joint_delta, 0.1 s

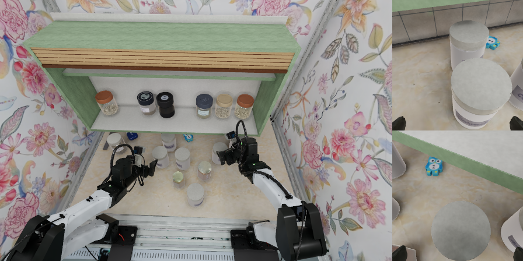R joints 10 73 41 -3 -17 -10, 363 -194 160, 72 42 -55, 49 -87 -2, 94. L joints -20 60 18 18 -1 -2, 314 195 133, 86 -29 -41, -31 -95 2, 94. Camera -116 -58 891, 63 2 -78, 3 -100 0

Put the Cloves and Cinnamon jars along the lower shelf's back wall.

R478486467543453475501 L484494481548509512501
